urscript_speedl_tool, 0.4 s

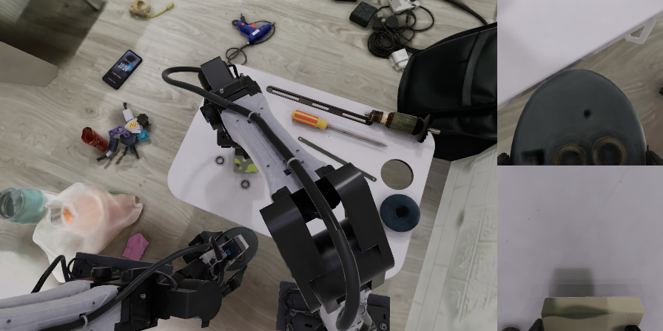R -49 626 221, 0 99 14, 100 0 0, 46. L -84 663 -32, 52 76 39, 59 1 -81, 86. Camera 667, -6 97 24, 100 6 0

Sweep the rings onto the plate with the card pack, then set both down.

speedl(in_tool([-0.022, 0.000, 0.004, 0.00, 0.00, 0.00]), a=5) # right
rq_move(248) # right
speedl(in_tool([0.000, 0.000, 0.000, 0.00, 0.00, 0.00]), a=5) # left
rq_move(131) # left
